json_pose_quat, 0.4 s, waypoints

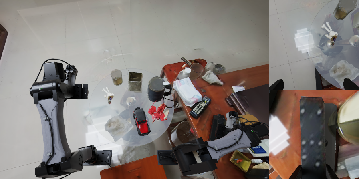R 116 -463 144, 33 -19 -93, -40 -92 5, 35. L 276 283 299, 44 -1 -90, 0 -100 1, 92. Camera -41 16 898, 48 -2 -87, -1 -100 2
{"right": {"position": [0.116, -0.463, 0.144], "rotation": [0.060, 0.962, -0.194, 0.181], "gripper": 0.035}, "left": {"position": [0.276, 0.283, 0.299], "rotation": [0.005, 0.974, 0.003, 0.228], "gripper": 0.092}}

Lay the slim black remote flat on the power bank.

{"right": {"position": [0.114, -0.480, 0.125], "rotation": [0.037, 0.966, -0.165, 0.194], "gripper": 0.024}}
